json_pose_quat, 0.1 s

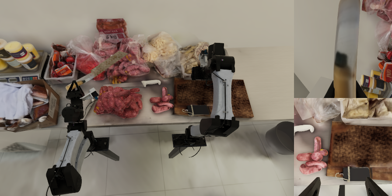R 281 -341 299, 45 1 -89, -5 -100 -3, 70. L 270 340 295, 94 12 33, 32 10 -94, 25. Camera -190 -36 915, 49 -2 -87, -4 -100 -1
{"right": {"position": [0.281, -0.341, 0.299], "rotation": [0.010, -0.973, 0.025, -0.230], "gripper": 0.070}, "left": {"position": [0.270, 0.340, 0.295], "rotation": [0.627, -0.423, 0.395, -0.521], "gripper": 0.025}}

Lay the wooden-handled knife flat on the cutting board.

{"right": {"position": [0.279, -0.317, 0.292], "rotation": [0.044, -0.967, 0.175, -0.180]}, "left": {"position": [0.281, 0.273, 0.305], "rotation": [0.612, -0.377, 0.434, -0.543], "gripper": 0.000}}
